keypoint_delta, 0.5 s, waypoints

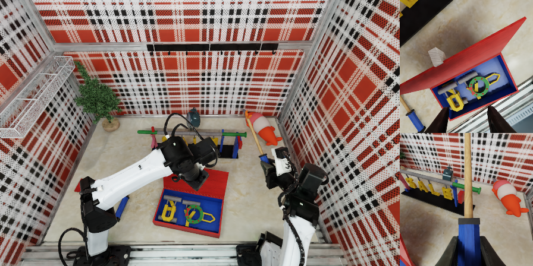R 252 632 389, -32 34 88, 94 -1 35, 24. L -18 648 333, 12 96 25, 77 6 -63, 48. Camera 882, 0 76 65, 100 0 0

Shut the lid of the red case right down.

R500500500522500508478500492 L502497543506490547481498499
